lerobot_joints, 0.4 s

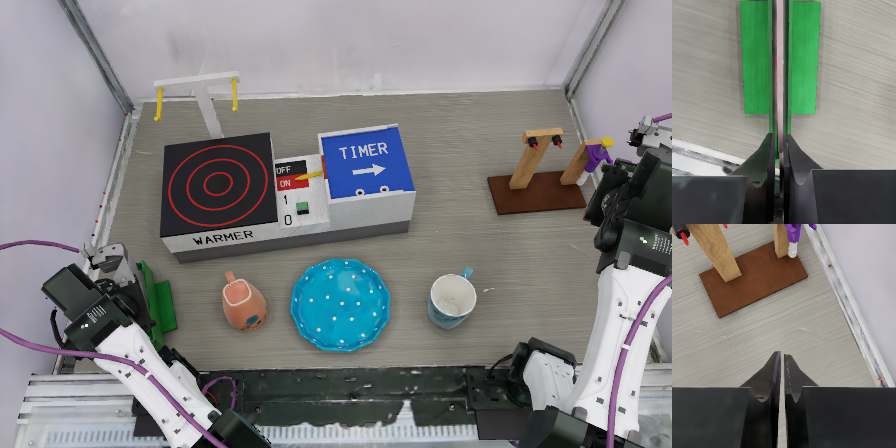R joints -26 49 59 -43 -3 -2, 242 -415 262, 79 -33 -52, -38 -93 1, 0. L joints 48 32 32 -60 17 25, 118 386 96, 55 17 -82, 32 -95 1, 3. Camera -193 7 938, 51 2 -86, -1 -100 -3
{"right_j1.pos": -26.4, "right_j2.pos": 48.7, "right_j3.pos": 59.4, "right_j4.pos": -42.7, "right_j5.pos": -3.1, "right_j6.pos": -2.2, "right_grip.pos": 0, "left_j1.pos": 48.0, "left_j2.pos": 31.8, "left_j3.pos": 32.4, "left_j4.pos": -59.9, "left_j5.pos": 16.6, "left_j6.pos": 25.0, "left_grip.pos": 4}

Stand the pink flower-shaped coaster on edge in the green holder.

{"right_j1.pos": -26.0, "right_j2.pos": 49.0, "right_j3.pos": 59.4, "right_j4.pos": -42.7, "right_j5.pos": -3.1, "right_j6.pos": -2.2, "right_grip.pos": 0, "left_j1.pos": 47.5, "left_j2.pos": 31.6, "left_j3.pos": 31.4, "left_j4.pos": -58.9, "left_j5.pos": 15.2, "left_j6.pos": 23.9, "left_grip.pos": 0}
